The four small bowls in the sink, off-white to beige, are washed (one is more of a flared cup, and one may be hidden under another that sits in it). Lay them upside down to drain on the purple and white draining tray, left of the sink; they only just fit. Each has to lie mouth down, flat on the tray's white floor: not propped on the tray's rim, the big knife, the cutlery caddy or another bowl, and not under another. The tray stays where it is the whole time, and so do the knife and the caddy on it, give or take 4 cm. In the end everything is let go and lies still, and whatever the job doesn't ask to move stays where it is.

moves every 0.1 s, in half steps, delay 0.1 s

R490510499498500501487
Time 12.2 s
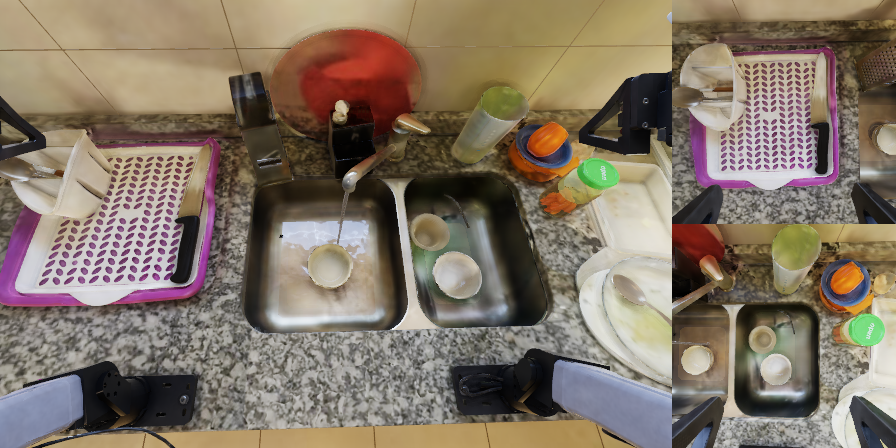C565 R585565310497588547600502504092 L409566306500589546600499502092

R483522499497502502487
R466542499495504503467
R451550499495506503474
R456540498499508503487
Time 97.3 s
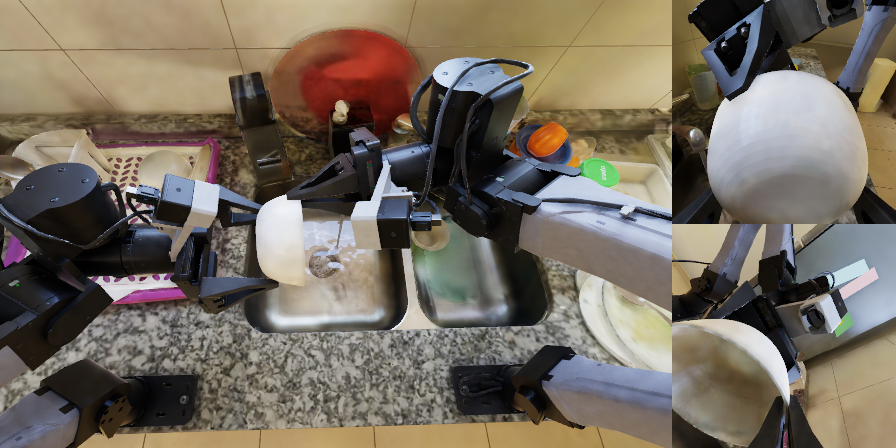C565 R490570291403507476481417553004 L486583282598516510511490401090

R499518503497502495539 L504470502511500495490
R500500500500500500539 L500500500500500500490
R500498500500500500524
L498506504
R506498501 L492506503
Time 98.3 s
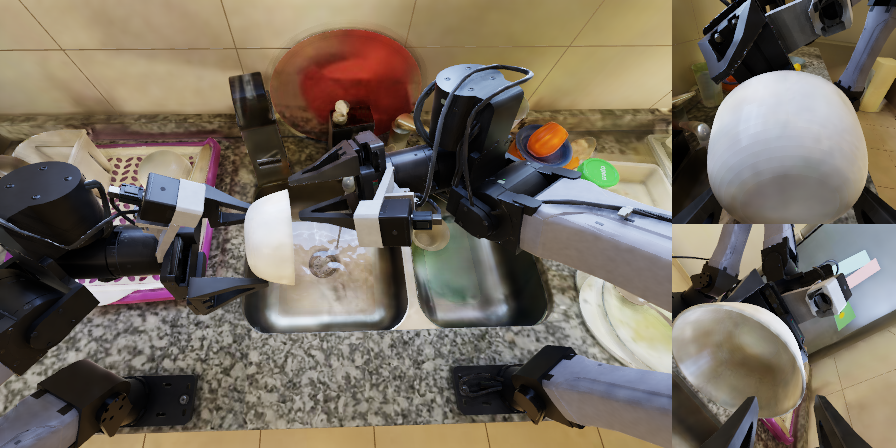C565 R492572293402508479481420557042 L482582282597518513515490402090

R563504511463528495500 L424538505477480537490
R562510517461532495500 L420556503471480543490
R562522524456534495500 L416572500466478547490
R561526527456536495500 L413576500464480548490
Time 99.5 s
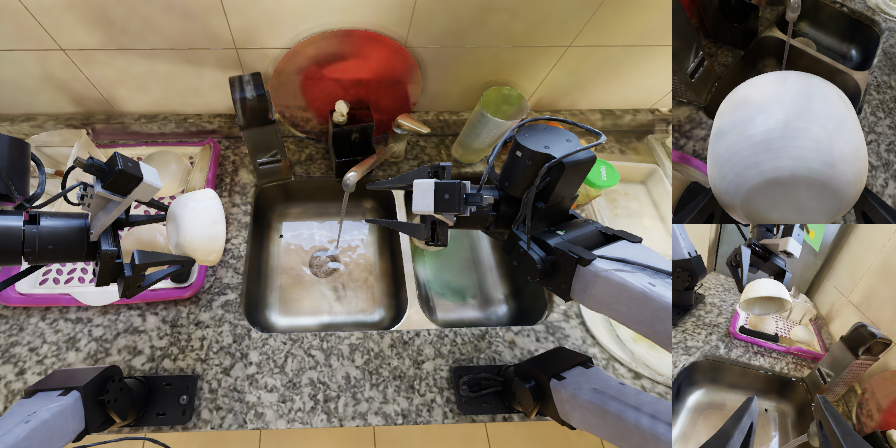C565 R514587300402514513506460591042 L449596291569566529551484415090

R542520523477528501500 L421536478472492530490
R539526519477528501500 L423532479471492529490
R541528518474528501500 L419530475470494527490
R539526519477528501500 L416530472468494528490
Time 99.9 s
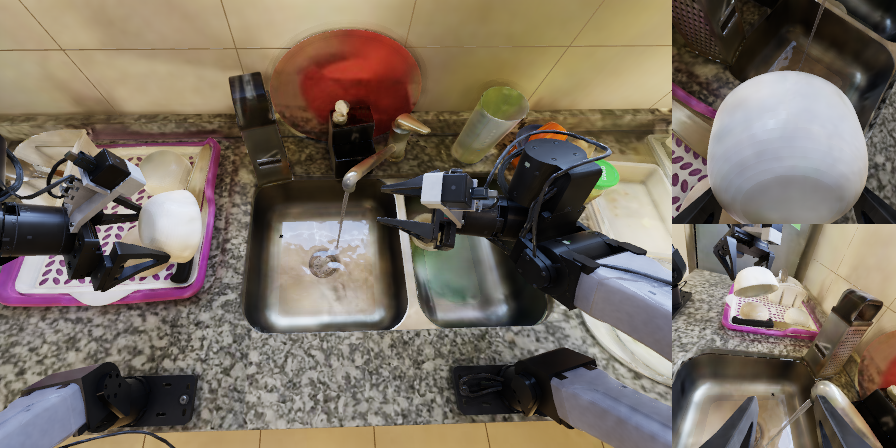C565 R520593302404517522517472594042 L437601293556578529559487420090

R540524521477528501500 L414528471467494527490
R541528518475528502500 L413526467467496527490
R541528518475528502500 L412524465467496527490
R541530518474528501500 L410524462466496525490
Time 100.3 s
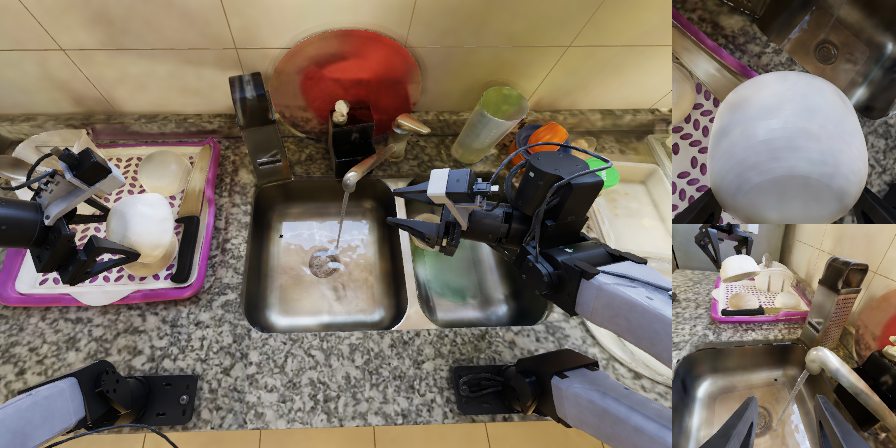C565 R525598304407521531528484595042 L423604294542587525566490425090

R530518513482522502500 L438518462471498517490
R530520513481522501500 L440518461469498515490
R535526513479524502500 L435518459468496517490
R540530517477528501500 L417518462464494519490
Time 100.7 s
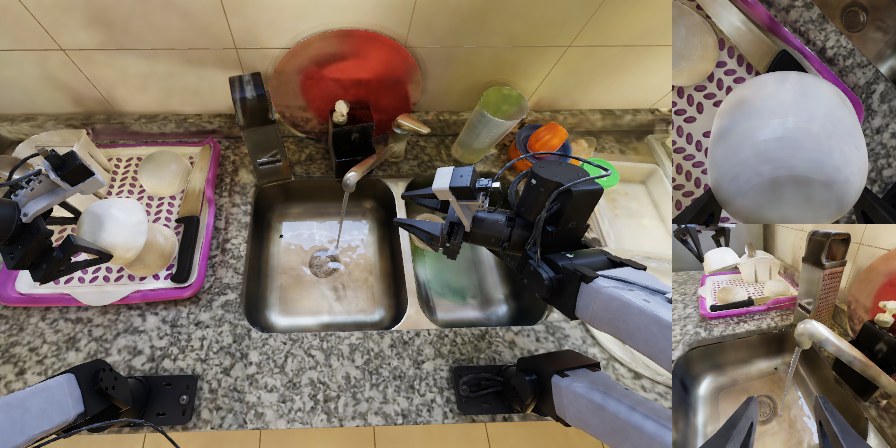C565 R529603306411525538537494593042 L411606293530593520570493429090

R532522512481522501500 L438516462468496514490
R531524511479522502500 L440520461468496514490
R537530512477524501500 L437524460465496516490
R541538511472528502500 L422526463464492519490
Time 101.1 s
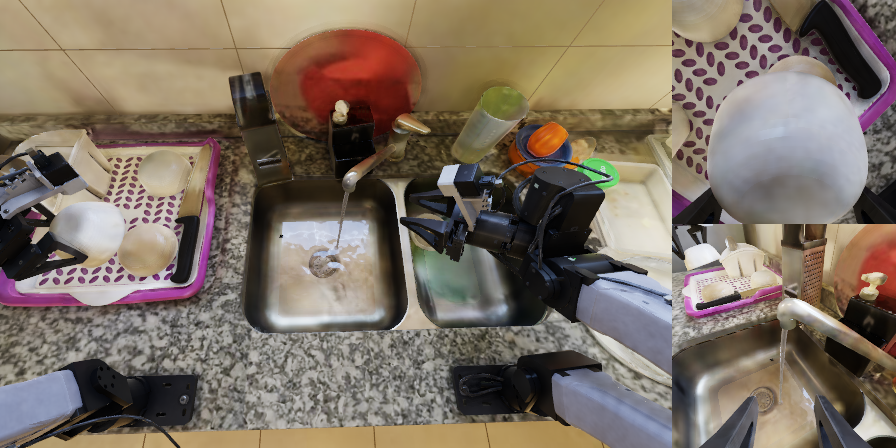C565 R533607308415529544546502589042 L399608293519597514574495433090

R547546512468532502500 L417536466463490524490
R552554513462536501500 L415542470463490527490
R543544510469530501500 L439534473469492523490
R545548511468530502500 L453530476475492517490
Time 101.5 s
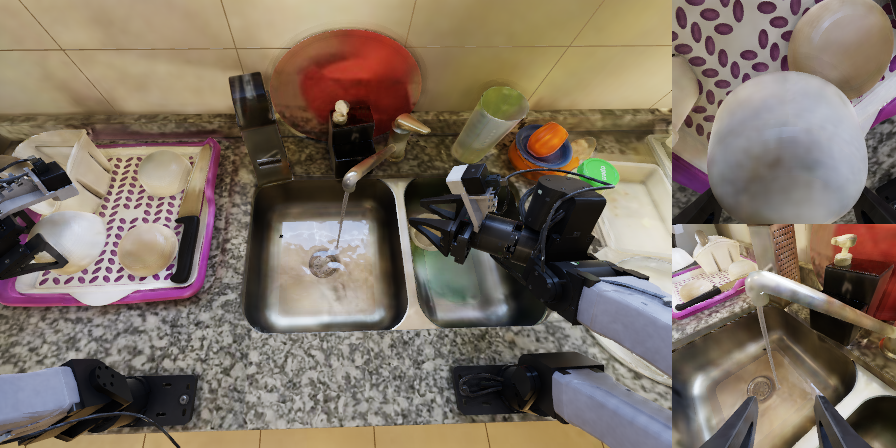C565 R539613309421535551558513580042 L388614292507600503577496436090

R549554508463534503500 L465524476478492514490
R559562509459540503500 L476520475479492509490
R562564507456542503500 L486518471481494503490
R564564506456542503500 L495514470481496501490
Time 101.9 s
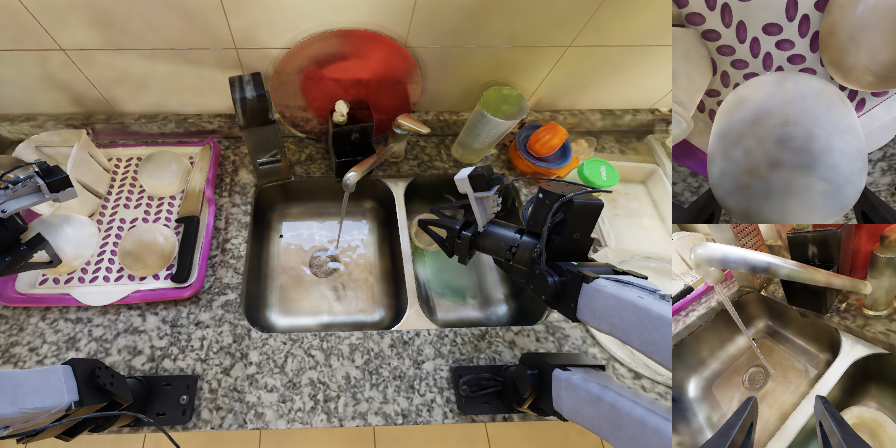C565 R545620311429544556569526567042 L383616293499600500579501438090

R565564505456542503500 L499512469482496498490
R564564503456542503500 L501512468483496497490
R563562501458542502500 L501512468483498497490
R563560501458542502500 L502512470482498495490
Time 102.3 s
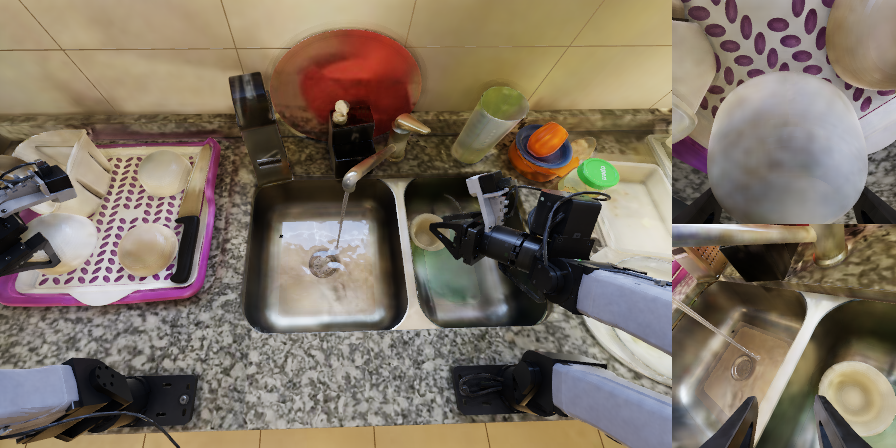C565 R554630311440556558580538546042 L382616293497600500579502439090

R563556504460544500500 L502512470482498495490
R563554508461544502500 L503512469482498495490
R564548513462544501500 L503510469482498495490
R560548515464544500500 L503510469482498495490
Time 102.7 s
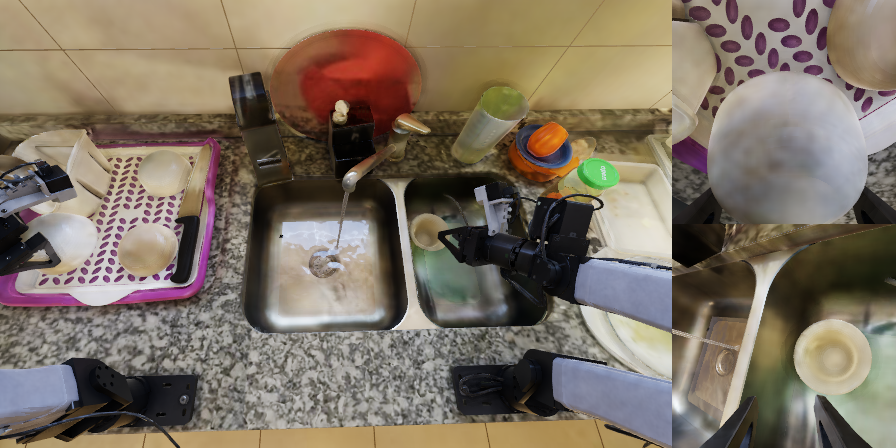C565 R562640310451568554587546520042 L382616293497600500579502439090

R558548515464544500500 L503510469482498495490
R543532510474532501500 L503510469482498495490
R538530511476532499500 L503510469482498495490
R534528511477532501500 L503508469483498497490
